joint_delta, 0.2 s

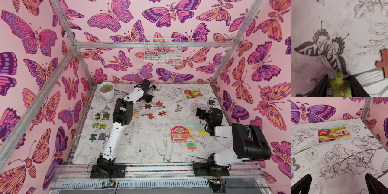R joints -8 87 21 41 1 2, 379 -357 94, 90 -13 -42, -16 -99 -3, 92. L joints -23 149 128 -44 8 18, 541 44 14, 33 -31 -89, -68 -73 0, 39. Camera -137 90 879, 63 -1 -77, -2 -100 0

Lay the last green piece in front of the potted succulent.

R500500500500500500501 L502483488493496498496
